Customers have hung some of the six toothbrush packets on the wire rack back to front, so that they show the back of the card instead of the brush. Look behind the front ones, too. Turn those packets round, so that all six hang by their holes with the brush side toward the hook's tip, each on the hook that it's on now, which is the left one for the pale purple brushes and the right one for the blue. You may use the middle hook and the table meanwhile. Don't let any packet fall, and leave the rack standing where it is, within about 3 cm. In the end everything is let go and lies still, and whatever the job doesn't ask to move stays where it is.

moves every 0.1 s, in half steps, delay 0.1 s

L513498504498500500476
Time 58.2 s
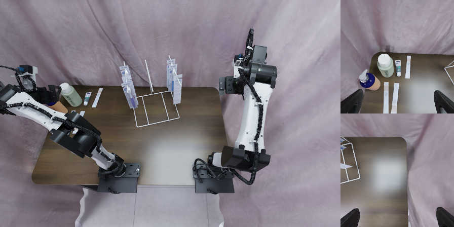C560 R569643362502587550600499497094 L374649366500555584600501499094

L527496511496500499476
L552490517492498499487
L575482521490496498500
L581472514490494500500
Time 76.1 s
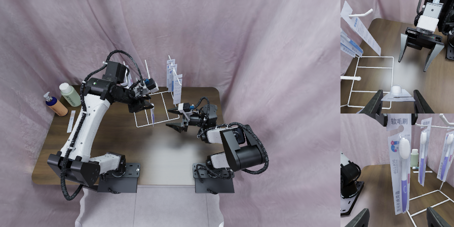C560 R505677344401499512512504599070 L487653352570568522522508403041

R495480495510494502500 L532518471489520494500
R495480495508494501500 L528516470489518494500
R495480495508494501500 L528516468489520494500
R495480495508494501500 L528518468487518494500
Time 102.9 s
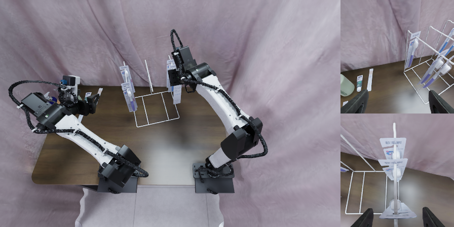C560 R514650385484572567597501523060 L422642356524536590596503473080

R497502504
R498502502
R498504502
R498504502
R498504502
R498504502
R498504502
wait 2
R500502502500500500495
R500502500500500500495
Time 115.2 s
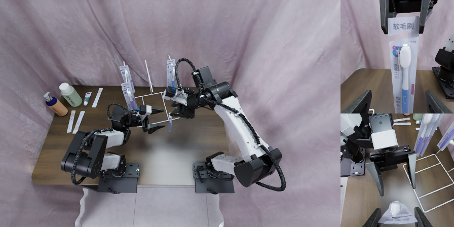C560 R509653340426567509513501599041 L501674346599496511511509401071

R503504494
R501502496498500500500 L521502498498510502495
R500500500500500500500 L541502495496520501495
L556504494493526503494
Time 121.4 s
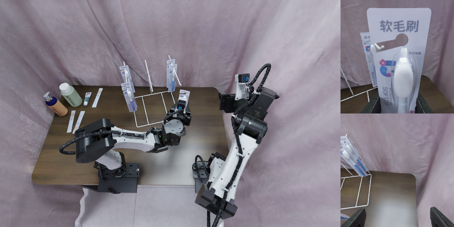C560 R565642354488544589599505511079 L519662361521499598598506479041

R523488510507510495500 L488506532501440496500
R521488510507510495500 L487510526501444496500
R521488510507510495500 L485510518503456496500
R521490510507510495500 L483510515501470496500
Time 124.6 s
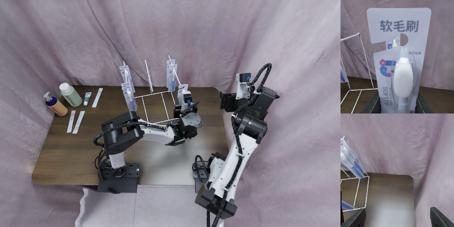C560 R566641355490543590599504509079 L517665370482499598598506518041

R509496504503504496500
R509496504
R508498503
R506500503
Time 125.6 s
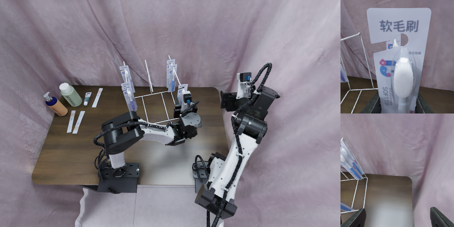C560 R567641356491542591600503508079 L516666370481499598598506519041

L492510511499496504500
L492508509499496504500
L492508509499496506500
L495506507499498506500
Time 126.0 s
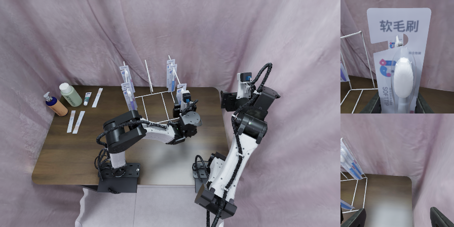C560 R567641356492542591600503508079 L515667372479499598598506521041

L497504504
hold
hold
hold
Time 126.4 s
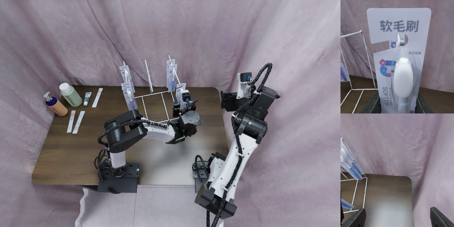C560 R567641356492542591600503508079 L514667373478499598597506522041

L500502498497502506500
L499506504497502506500
L498510510497500506500
L498510514497502506500
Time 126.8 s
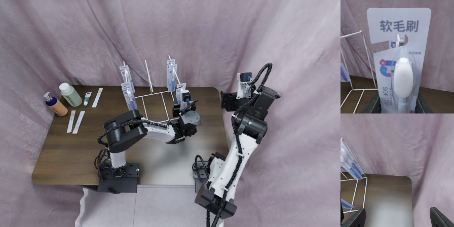C560 R567641356492542591600503508079 L514668373478499598597507522041

L497510516497502506500
L502510514497504506500
L504512513497504506500
L506512513497506506500
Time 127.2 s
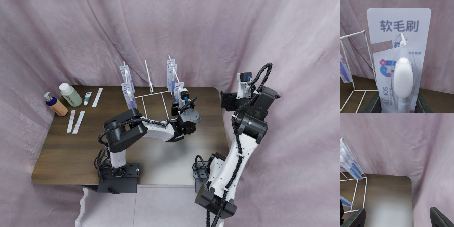C560 R567641356492542591600503508079 L512668375475499597596508525041

L508512514497508506500
L508510512497508506500
L508508510497508504500
L511508506497508504500
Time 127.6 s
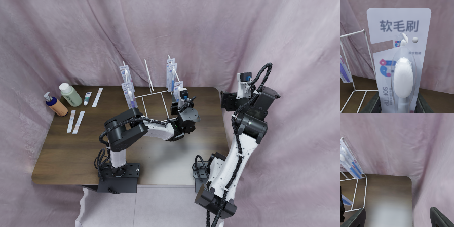C560 R567641356492542591600503508079 L512669376475499597596508525041

L511506504497508504500
L511508504497508504500
L511508504497508504500
L511508504497508504500
L511506504497508504500
L509506504497508504500
L509506504497506504500
L508506503497506504500
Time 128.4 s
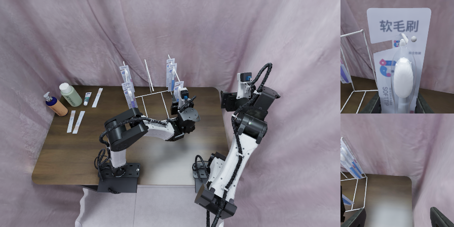C560 R567641356492542591600503508079 L512669377476499597597509524041

L508506503497504504500
L508506503
L508504501
L506504501
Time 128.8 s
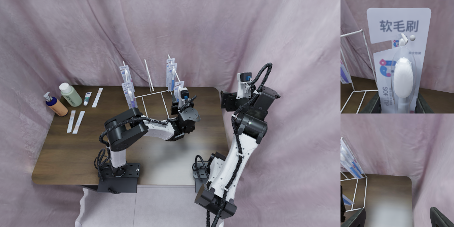C560 R567641356492542591600503508079 L512669377476499597597510524041

L506504501
L506504501
L506504501
L506504501
L506502501
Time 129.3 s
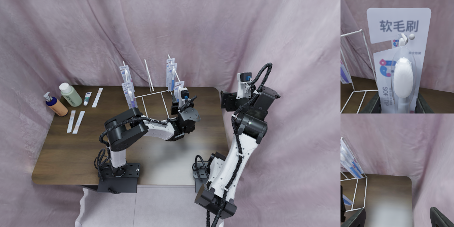C560 R567641356492542591600503508079 L512670377476500597597510524041

L506502501
hold
hold
hold
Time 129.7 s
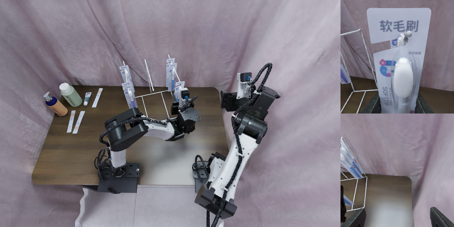C560 R567641356492542591600503508079 L513670377477500597597511523041

L508494503502504498500
L511490504503506496500
L511490504503506496500
L508488503
L504490501
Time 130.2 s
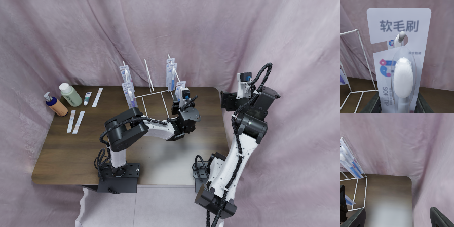C560 R567641356492542591600503508079 L514670377480500598597510520041

L500492500
L500492500
L500492500
L498492500
L498492500
L500492500
L498492500
L498492500
L498492500
L498492500
L498492500
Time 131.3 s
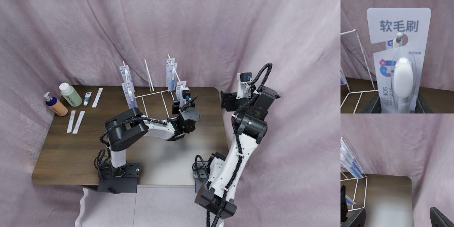C560 R567641356492542591600503508079 L514670377480500598597510520041

L498492500
L498494500
hold
hold
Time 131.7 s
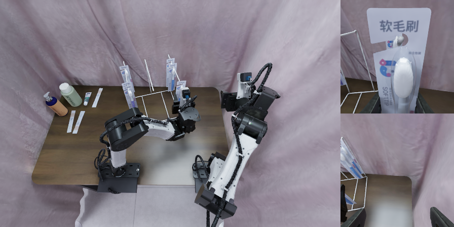C560 R567641356492542591600503508079 L514669377480499598598509520041

hold
hold
L498498502
L497498504500498500500
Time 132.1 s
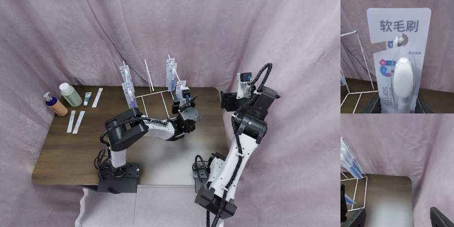C560 R567641356492542591600503508079 L514669378480499598598509520041

L497498504
hold
hold
hold
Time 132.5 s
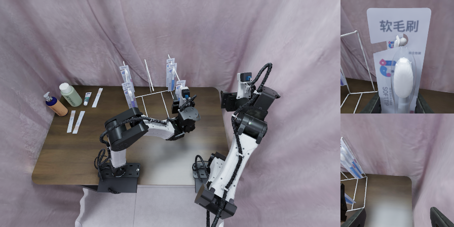C560 R567641356492542591600503508079 L514669378479499598597509521041

L500500502
L499502504
L499502504
hold
L504502501
L504502501
L504502501
L504502501
L504502501
hold
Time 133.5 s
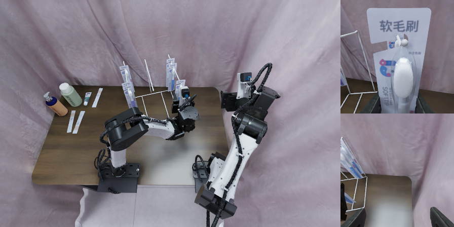C560 R567641356492542591600503508079 L514669378479499598597509521041

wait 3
L500506502
L497508506498500502500
L497508506
L497506506
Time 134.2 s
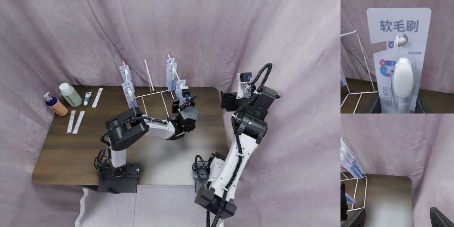C560 R567641356492542591600503508079 L514669379479499598597509521041

L500506502
L500506502
L500506502
L500506502
L500506502
L500506502
L498506502
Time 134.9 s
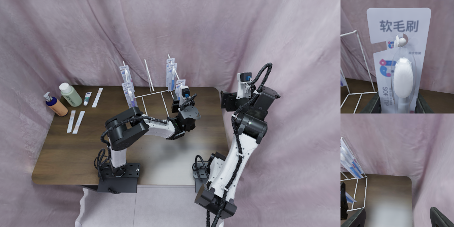C560 R567641356492542591600503508079 L514669379479499598597509521041

L498504500
hold
hold
hold
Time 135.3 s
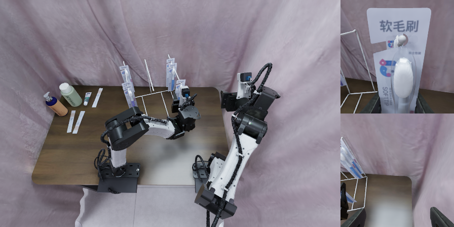C560 R567641356492542591600503508079 L514669379479500598597510521041

hold
L497504508
L494508513500500502500
L491510519
L490512521499500504500
L493510517
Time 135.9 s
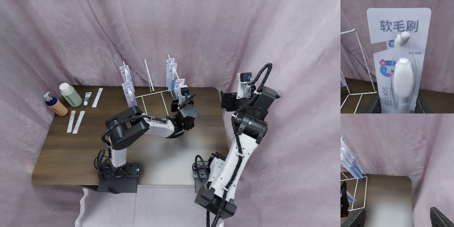C560 R567641356492542591600503508079 L512671382478500598597511521041

L495506515
L498502510
L499498504
L500498502500502498530
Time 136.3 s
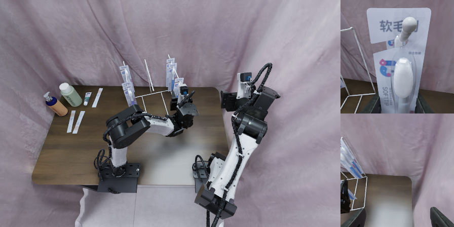C560 R567641356492542591600503508079 L512672384479501598597512521041

L500498500500502500530
L500498500500502500518
hold
hold
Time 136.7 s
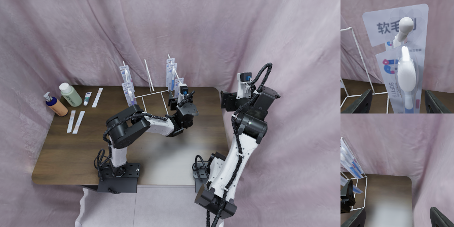C560 R567641356492542591600503508079 L512672384480501598597512520070

L496498499
L501496484
L503496470
L498494441500506498500
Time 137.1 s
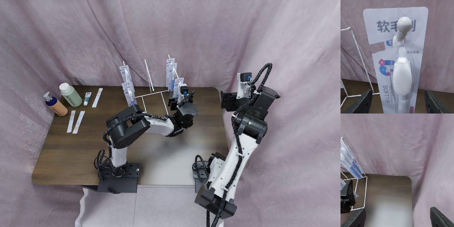C560 R567641356492542591600503508079 L513672384480501598597512519070

L488492417501512496500
L477488413501512494500
L465480425502514490500
L458482440502512488500
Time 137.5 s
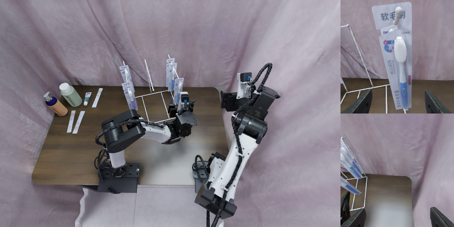C560 R567641356492542591600503508079 L514673372491502600599512509070

L458492448501512492500
L467494458501514492500
L478494464501514492500
L484492473502512490500
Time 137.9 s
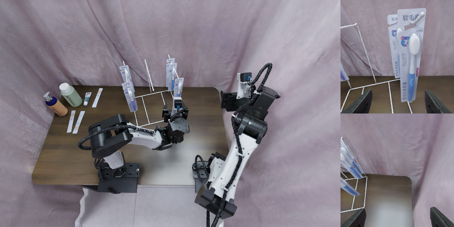C560 R567641356492542591600503508079 L508673366496503600599511504070

L488490476502510490500
L488492476502510490500
L486492475502510490500
L484492475502510490500
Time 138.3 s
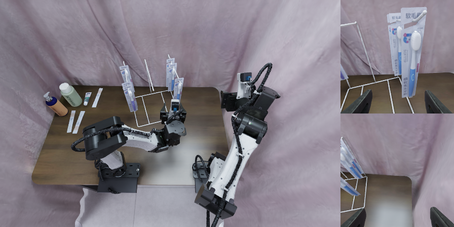C560 R567641356492542591600503508079 L507673364500503600600510500070

L484492475502510490500
L487492479501508492500
L491492484503506492500
L494492489503504494500
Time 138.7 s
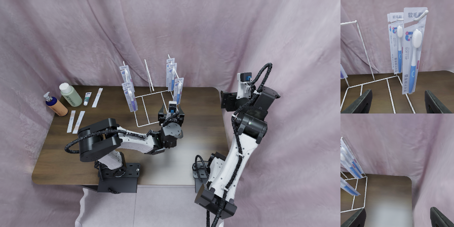C560 R567641356492542591600503508079 L506674362503503600600508497070

L494492489503504494500
L494490489503504494500
L494490489503504494500
L494490489503502494500
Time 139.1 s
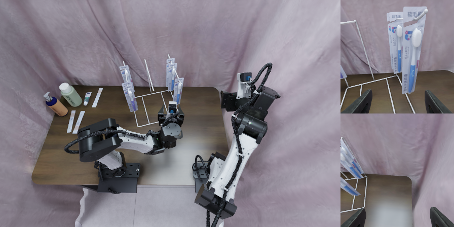C560 R567641356492542591600503508079 L506674362504504600600509496070

L494490489503502494500
L494488489503502494500
L492488490503502492500
L492488490503502492500
L492488490503502494500
L492488490503502494500
L492488490503502494500
L492488490503502492500
L492488490503502494500
L494488491503502494500
L495490493503502494500
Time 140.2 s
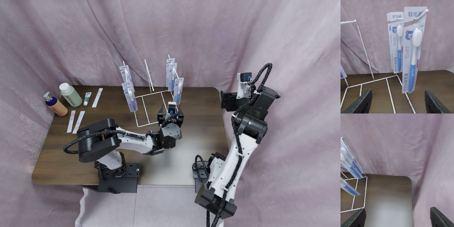C560 R567641356492542591600503508079 L505674362504503600600508495070

L495492493
L497492493
L497490493
L497492493
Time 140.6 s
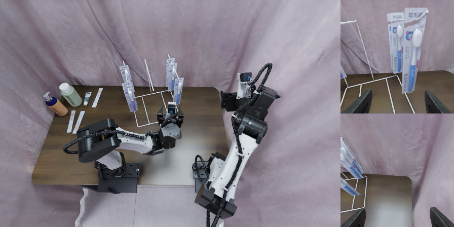C560 R567641356492542591600503508079 L505674362504503600600507495070

L497492493
L497492493
L497492493
L497492493
L497492493
L497492495
L496492497
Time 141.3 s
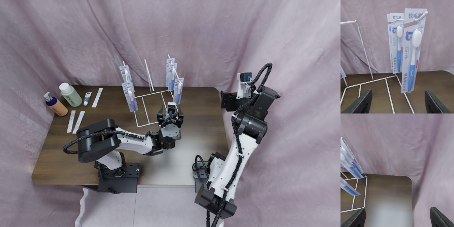C560 R567641356492542591600503508079 L505673361505503600600506495070

L498496498
hold
hold
hold
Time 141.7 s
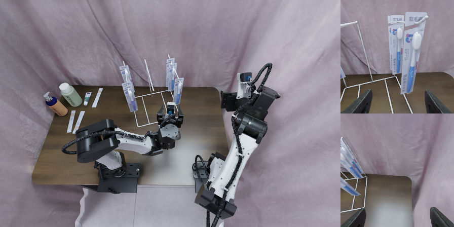C560 R567641356492542591600503508079 L505673361505502600600505494070

hold
hold
hold
hold
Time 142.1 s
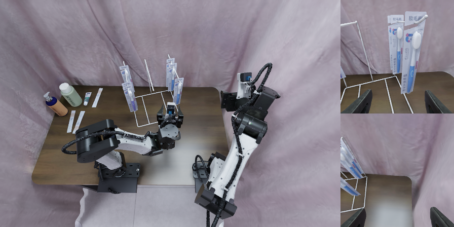C560 R567641356492542591600503508079 L505673361506502600600505494070

done
